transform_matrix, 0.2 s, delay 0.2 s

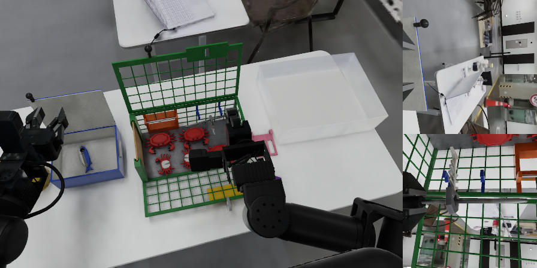R 543 -118 177, 92 -11 -37, 38 2 93, 15. L 598 313 266, 94 -19 -27, -21 -98 -4, 42. Camera 153 62 863, 46 -11 -88, -24 -97 0
right matrix: 0.095 0.377 0.921 0.543 0.994 0.018 -0.110 -0.118 -0.058 0.926 -0.373 0.177; gripper: 0.015
left matrix: 0.260 -0.208 0.943 0.598 -0.091 -0.977 -0.191 0.313 0.961 -0.036 -0.273 0.266; gripper: 0.042

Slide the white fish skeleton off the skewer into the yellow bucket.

right matrix: -0.320 0.321 0.891 0.512 0.945 0.175 0.276 -0.065 -0.067 0.931 -0.359 0.244; gripper: 0.000
left matrix: 0.323 -0.446 0.835 0.540 -0.237 -0.892 -0.385 0.218 0.916 -0.073 -0.393 0.284
